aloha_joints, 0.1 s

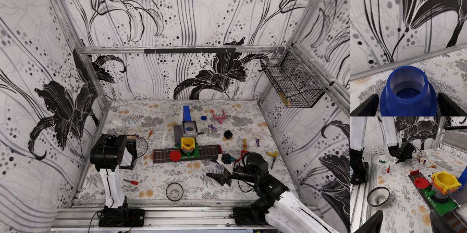R joints 30 34 18 -5 -39 -14, 162 -96 195, 33 90 -28, 94 -34 0, 66. L joints -1 117 31 41 -65 -42, 330 451 34, 35 90 -27, 93 -36 -2, 81. Camera -129 58 897, 64 0 -77, -1 -100 -1
[-0.020, 2.041, 0.540, 0.714, -1.135, -0.728, 0.89, 0.523, 0.596, 0.308, -0.086, -0.677, -0.245, 0.73]

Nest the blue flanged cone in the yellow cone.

[-0.021, 2.036, 0.547, 0.709, -1.140, -0.737, 0.90, 0.523, 0.596, 0.308, -0.086, -0.677, -0.245, 0.74]
